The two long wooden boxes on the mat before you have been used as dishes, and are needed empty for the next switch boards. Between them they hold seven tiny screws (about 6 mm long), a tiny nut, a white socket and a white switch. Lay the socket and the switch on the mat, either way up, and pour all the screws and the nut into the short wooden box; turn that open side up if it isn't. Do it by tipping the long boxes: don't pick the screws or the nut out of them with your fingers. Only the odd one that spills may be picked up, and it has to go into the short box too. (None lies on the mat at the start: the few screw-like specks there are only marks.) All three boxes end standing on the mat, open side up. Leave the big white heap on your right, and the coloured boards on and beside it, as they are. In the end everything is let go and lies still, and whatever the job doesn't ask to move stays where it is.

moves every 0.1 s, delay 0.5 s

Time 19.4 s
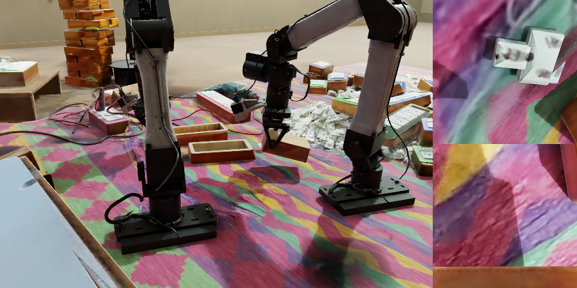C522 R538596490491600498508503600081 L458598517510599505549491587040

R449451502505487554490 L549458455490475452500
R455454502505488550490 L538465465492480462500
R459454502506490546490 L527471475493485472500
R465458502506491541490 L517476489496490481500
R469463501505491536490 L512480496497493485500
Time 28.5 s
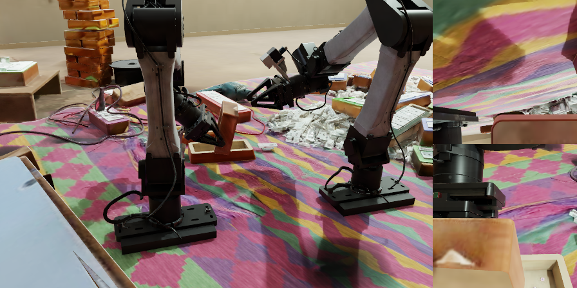C522 R521570498404526486485499599048 L505592481574567506503488599011

R511508494492501495500 L487493513526523534490
R506511492491500497500 L487493518528523534490
R505510493492500498500 L489493522530522534490
R504509494493500498500 L491493524531522533490
R504508495493500498500 L492495524532521533490
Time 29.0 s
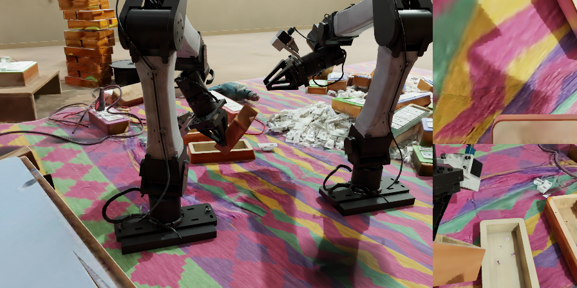C522 R533561506410543498495493600040 L506592480543590505547473584011

R503507496494500499500 L491499522531520532490
R502505497495500499500 L493500521531520532490
R501502498 L496503521531519529490
L499505521530519527490
L498512519524512518490
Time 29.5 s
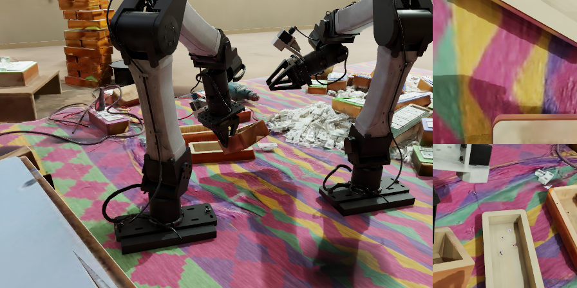C522 R535562506411546498495494600040 L508592480516597517578477558011

L498517517518505511490
L498515515512500505490
L500511513509499502490
L502505512508499500490
L501506509506499499490
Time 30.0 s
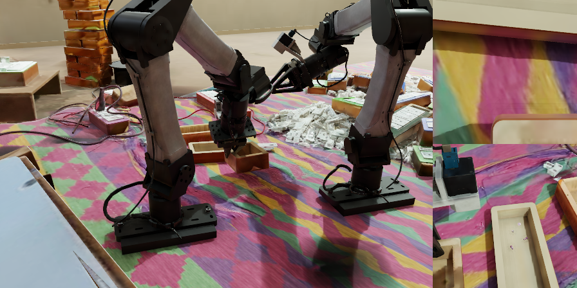C522 R536564504412547495494501600040 L509600479492591541597499523011

L501507506505499499490
L501507505504499499490
L502507505504499498490
L501507506504498498490
L501507506504498498490
